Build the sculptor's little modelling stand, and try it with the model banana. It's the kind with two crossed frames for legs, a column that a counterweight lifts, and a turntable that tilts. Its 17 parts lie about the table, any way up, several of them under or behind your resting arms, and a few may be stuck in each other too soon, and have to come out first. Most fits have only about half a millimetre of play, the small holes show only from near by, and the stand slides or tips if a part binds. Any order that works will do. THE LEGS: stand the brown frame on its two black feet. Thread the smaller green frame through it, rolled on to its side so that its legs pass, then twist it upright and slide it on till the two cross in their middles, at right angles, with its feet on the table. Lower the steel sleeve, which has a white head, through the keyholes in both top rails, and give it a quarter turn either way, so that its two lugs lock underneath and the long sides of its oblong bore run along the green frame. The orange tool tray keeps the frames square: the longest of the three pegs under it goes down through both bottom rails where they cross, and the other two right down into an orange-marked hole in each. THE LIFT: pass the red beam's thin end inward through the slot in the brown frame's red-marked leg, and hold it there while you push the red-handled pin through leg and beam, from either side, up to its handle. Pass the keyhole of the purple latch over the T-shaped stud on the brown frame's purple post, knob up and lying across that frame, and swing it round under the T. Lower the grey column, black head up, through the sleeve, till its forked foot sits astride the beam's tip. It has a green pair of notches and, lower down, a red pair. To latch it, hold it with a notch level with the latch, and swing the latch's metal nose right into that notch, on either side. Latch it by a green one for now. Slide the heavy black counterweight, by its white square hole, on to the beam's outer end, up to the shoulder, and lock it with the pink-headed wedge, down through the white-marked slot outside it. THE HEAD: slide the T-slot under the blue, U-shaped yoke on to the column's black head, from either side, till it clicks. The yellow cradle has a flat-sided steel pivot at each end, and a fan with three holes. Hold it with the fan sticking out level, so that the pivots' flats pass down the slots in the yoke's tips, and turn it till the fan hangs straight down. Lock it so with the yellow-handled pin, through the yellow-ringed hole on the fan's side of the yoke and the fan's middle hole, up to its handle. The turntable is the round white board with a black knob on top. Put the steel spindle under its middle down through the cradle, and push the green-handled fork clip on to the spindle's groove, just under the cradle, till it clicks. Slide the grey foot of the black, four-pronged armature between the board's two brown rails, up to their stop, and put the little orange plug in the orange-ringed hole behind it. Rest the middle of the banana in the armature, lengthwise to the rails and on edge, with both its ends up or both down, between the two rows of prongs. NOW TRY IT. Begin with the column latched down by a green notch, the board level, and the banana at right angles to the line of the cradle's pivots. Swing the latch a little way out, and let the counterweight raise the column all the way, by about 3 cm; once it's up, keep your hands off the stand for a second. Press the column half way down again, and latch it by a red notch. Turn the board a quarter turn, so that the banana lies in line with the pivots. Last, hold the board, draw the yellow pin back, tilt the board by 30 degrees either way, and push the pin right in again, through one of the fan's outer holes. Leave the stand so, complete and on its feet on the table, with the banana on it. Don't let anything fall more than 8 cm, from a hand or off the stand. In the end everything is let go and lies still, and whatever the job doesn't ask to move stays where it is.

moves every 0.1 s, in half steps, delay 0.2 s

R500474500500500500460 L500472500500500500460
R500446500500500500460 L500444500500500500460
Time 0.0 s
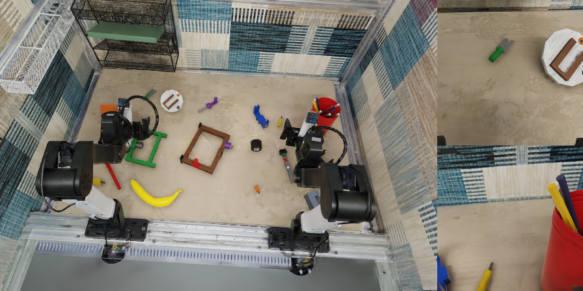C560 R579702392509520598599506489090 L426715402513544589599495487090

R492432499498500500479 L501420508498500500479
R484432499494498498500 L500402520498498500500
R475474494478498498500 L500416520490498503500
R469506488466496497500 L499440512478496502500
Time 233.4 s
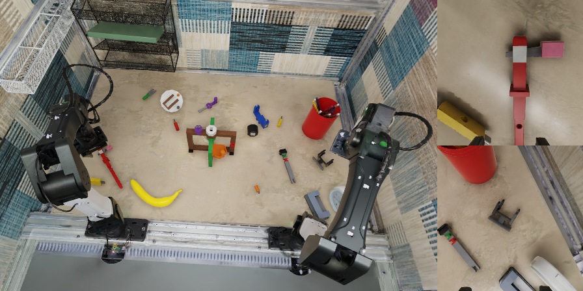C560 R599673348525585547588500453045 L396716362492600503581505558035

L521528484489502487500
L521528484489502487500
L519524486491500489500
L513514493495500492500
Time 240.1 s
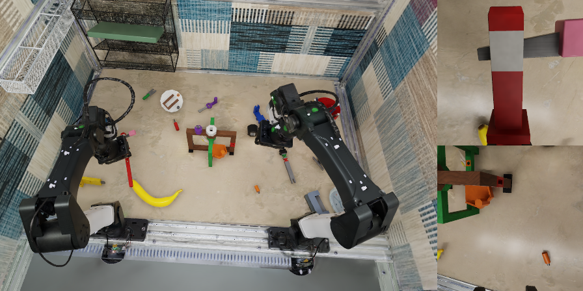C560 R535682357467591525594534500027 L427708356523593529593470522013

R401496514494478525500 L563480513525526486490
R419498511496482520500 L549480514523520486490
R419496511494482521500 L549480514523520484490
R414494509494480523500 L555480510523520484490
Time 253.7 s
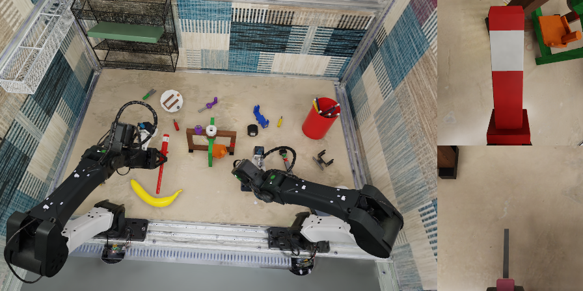C560 R535722346498581558600505496011 L458707352560573534580447471014

R521518510513510489490
R521516510513510489490
R519512511513510491490
R519512509513510491490
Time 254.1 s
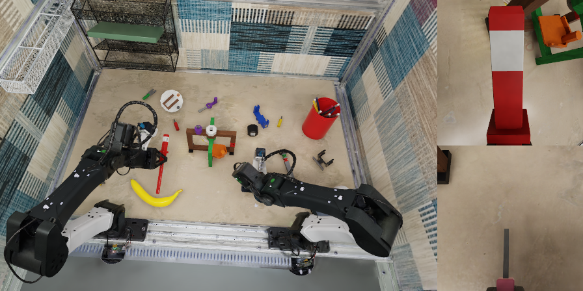C560 R536725347500579561600505494011 L458707352560573534580447471014

R519510509511508489490
R517508509509508489490
R513504509509508489490
R513502509509508489490
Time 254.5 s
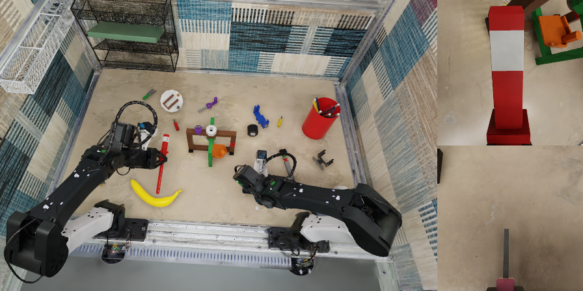C560 R538727347501578563600505493011 L458707352560573534580447471014

R515500507507508489490
R514500505507506489490
R514500505507506489490
R512500505505506492490
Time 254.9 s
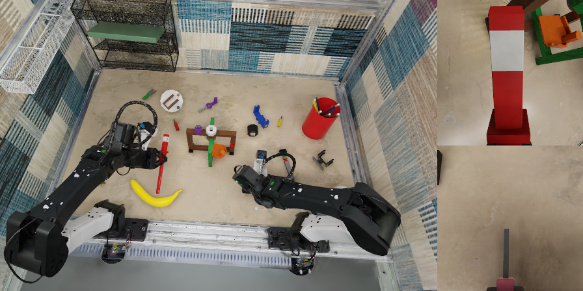C560 R538727347501577564600505492011 L458707352560573534580447471014

R510500505506504494490
R506498504
R504498502
hold
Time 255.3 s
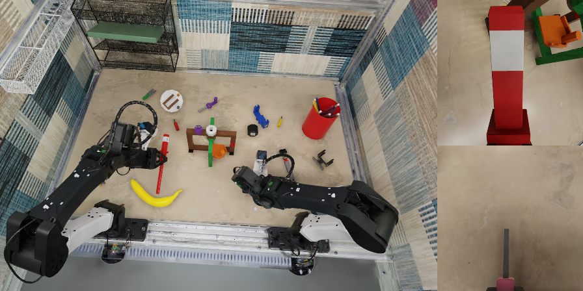C560 R539727348505575565599501490011 L458707352560573534580447471014

hold
hold
R498510500
R498516500
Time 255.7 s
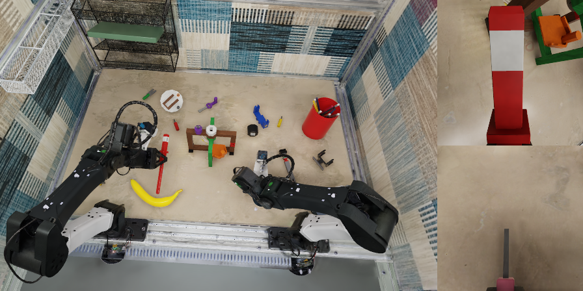C560 R539727348507575566599501490011 L458707352560573534580447471014

R498520500
R496520500
R494514502
R494514502
